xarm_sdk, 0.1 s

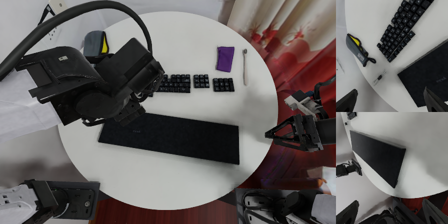R 182 -282 100, 0 75 -66, 0 -66 -75, 92. L 276 129 162, 52 16 -84, -66 -54 -52, 92. Camera 62 -7 558, 38 3 -93, 4 -100 -2
right.set_servo_cartesian([181.6, -282.4, 100.3, -131.4, 0.2, -0.1])
right.set_gripper_position(850)
left.set_servo_cartesian([276.0, 128.7, 162.3, -148.2, -10.2, -57.3])
left.set_gripper_position(850)

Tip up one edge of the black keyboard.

right.set_servo_cartesian([169.3, -263.2, 97.8, -120.8, -1.7, -3.6])
left.set_servo_cartesian([264.1, 104.7, 149.2, -141.9, -8.2, -63.8])
